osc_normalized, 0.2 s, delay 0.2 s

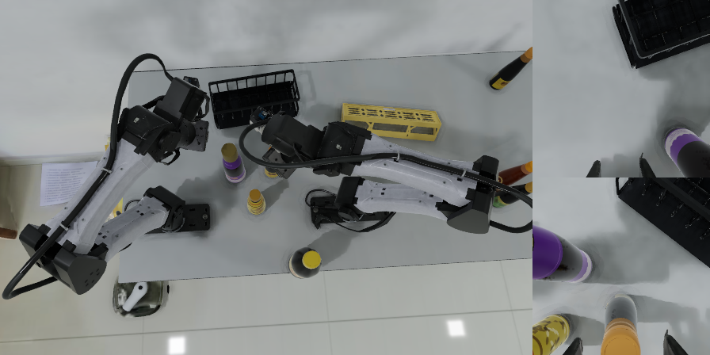R 117 -43 158, 37 37 -85, 72 -70 1, 51. L 170 144 166, 40 -8 -91, -23 -97 -1, 23. Camera -173 -8 939, 28 -1 -96, -6 -100 0

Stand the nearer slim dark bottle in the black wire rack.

[0.001, -0.002, -0.003, -0.008, 0.003, -0.001, 0.75, 0.000, 0.000, 0.000, 0.000, 0.000, 0.000, 0.47]
